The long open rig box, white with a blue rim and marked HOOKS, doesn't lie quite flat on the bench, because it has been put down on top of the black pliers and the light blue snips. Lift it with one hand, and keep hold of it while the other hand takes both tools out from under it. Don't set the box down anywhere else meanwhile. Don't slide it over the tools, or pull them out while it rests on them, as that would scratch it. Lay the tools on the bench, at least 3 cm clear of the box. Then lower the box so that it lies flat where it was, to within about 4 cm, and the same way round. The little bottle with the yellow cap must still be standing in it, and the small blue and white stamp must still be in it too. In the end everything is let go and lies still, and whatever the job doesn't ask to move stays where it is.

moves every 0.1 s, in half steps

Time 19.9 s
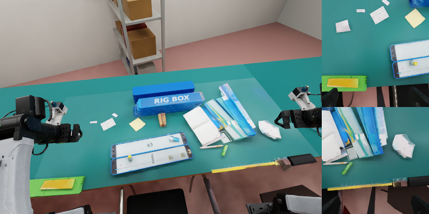C549 R626633347497588548600501504095 L406635335498590544600500506095

L516512504498506502460
L531522508496512503460
L559544514493524505460
L578554518493532509472
L598568525491544511482
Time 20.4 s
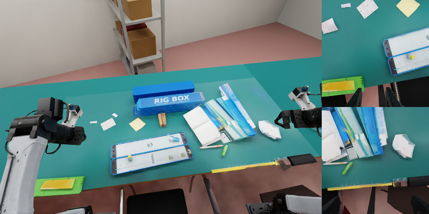C549 R626633347497588548600501504095 L416643337502593537599502490031

L607570530490552515495
L608574534488558517500
L606582538486562518500
L602582536486564518500
L601580533486566518500
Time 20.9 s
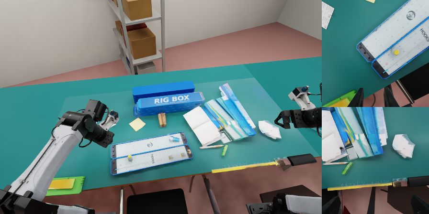C549 R626633347497588548600501504095 L440660342506597524587507451028

L603578532486568516500
L605578530484570516500
L609576532486570516500
L612572537486572514500
L613580533486570514500
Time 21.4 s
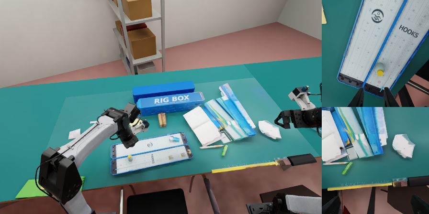C549 R626633347497588548600501504095 L462678347503600508555505417028

L611590531484570514500
L594594522486562512500
L578590518487554510500
L549574510491536507500
L531558508496520503500
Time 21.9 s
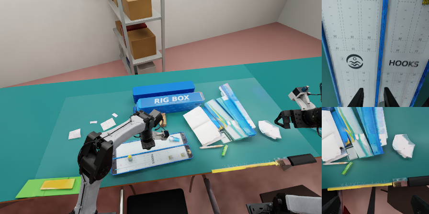C549 R626633347497588548600501504095 L479698351497600499525500403028

L514532502498510502500
L506514501500506500500
L503510496
L499510492496504503500
L497508490496504503500
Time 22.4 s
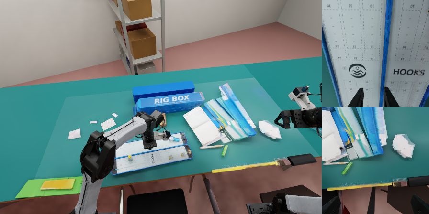C549 R626633347497588548600501504095 L481699353498600502523502403028

L496510487493504505500
L496508487494504503500
L496510487493504505500
L496510485493504505500
L496510485494502503500
L498508486494502503500
L496510485494502503500
L496508485494504503500
L496508485494502503500
L498508486494502503500
L496508485494502503500
L498508486494502503500
L498508486494502503500
L496508485493502505500
L496508485493502505500
L496508485494502503500
L498508486494502503500
L498508486494502503500
L496508485494502503500
L496508485494502503500
L498512482493502505500
L501514478491502505500
L503516476491502505500
L503520474491502505500
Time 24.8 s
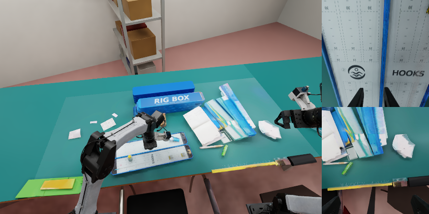C549 R626633347497588548600501504095 L481700352498600502522502402028

L502524472491502505500
L501524474491500505500
L501526476491500505500
L503526480491498505500
L501528480491498505500
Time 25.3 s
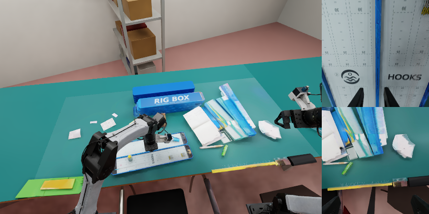C549 R626633347497588548600501504095 L482702351497600501521502402028

L499530480491498505500
L496530481491498505500
L496528483492498503500
L498530484492498503500
L496532483492500503500
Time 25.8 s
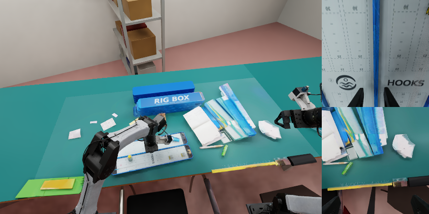C549 R626633347497588548600501504095 L482705350497600501521501402028

L498532484492500503500
L496532483492498503500
L498532486494500503500
L498530484494500503500
L498530486492498503500
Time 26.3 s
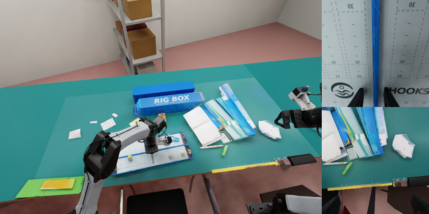C549 R626633347497588548600501504095 L482708350497600501521501402028

L498532484491498505500
L496536483491500505500
L500500500500500500500
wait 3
L500502500500500500471
L500502500500500500471
L498502498500500502490
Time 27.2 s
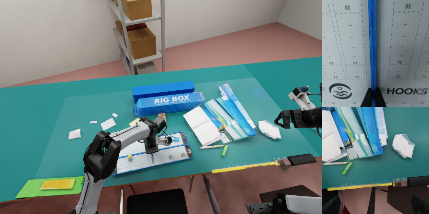C549 R626633347497588548600501504095 L483708350498600500521501402006

L500502500500500500494
L498502502500500500494
L498502502500500500494
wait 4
L500486500
L500470500
L494442497
L490414499
L451414490
L412422480501500496494
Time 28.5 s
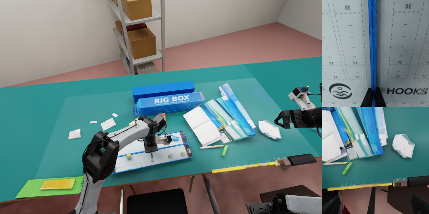C549 R626633347497588548600501504095 L480704349497600500521501402006

L373438469
L361456470
L370470473
L380476476503506494494
L384476479505508493494
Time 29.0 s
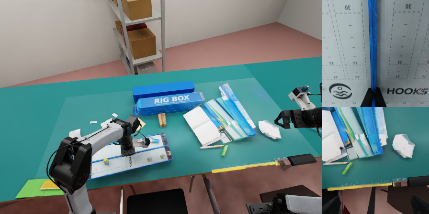C549 R626633347497588548600501504095 L451700342496600497525498403006

L384476479507508493494
L394476480507508495494
L406478480505510495494
L429478487505512495494
L445480487504510497494
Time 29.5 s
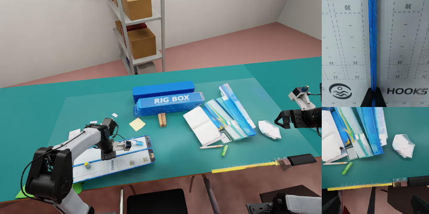C549 R626633347497588548600501504095 L429700338497600498525499403006

L473480492503510496494
L491480495503508496494
L501480496503506496494
L501480496
L501480496
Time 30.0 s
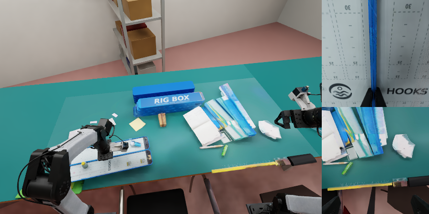C549 R626633347497588548600501504095 L427700338497600499522499402006

L501480494
L501480494
L501480494
L501480494
L501480494
L501482494
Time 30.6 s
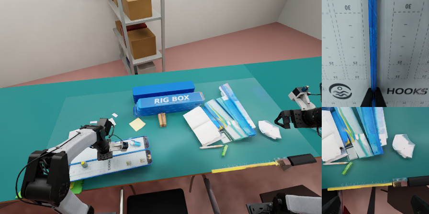C549 R626633347497588548600501504095 L427698338498600501522501402006

L501490492
L503496492
L503498494
L503498496
L503498496
L503498496
L503498496
L504498497
L502498498
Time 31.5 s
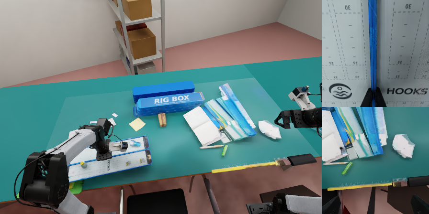C549 R626633347497588548600501504095 L427698337498600500521500402006

hold
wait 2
L520498505
L537498509
L570498517
L598500525
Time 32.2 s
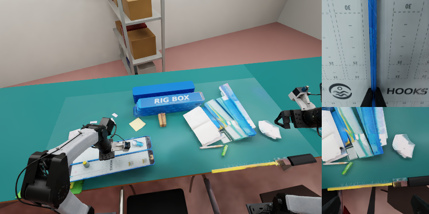C549 R626633347497588548600501504095 L432697338499600500519501402006

L623506530
L633510532498492502494
L637512530496490501494
L639510530498488502494
L636510528498486502494
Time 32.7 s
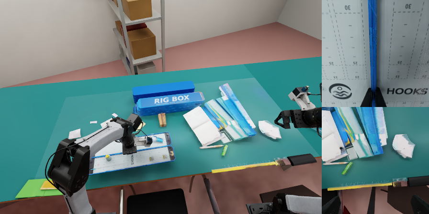C549 R626633347497588548600501504095 L460697345499600501516501401006

L636512524496486503494
L620520520496488503494
L607526516496488503494
L564542504495488505494
L531552498495490505494
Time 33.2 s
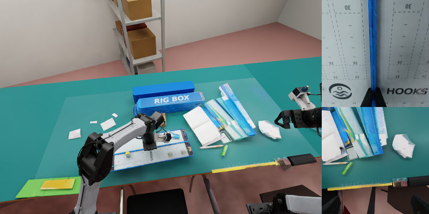C549 R626633347497588548600501504095 L482699350500600501518501402006

L509552495495492505494
L506548499497494504494
L506548499499496504494
L506550499
L504550499
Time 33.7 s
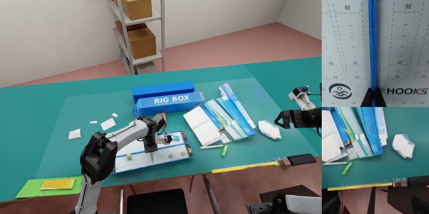C549 R626633347497588548600501504095 L482703349499600500520500402006

L504550501
L504542503
L504536503
L504530501
L502528498
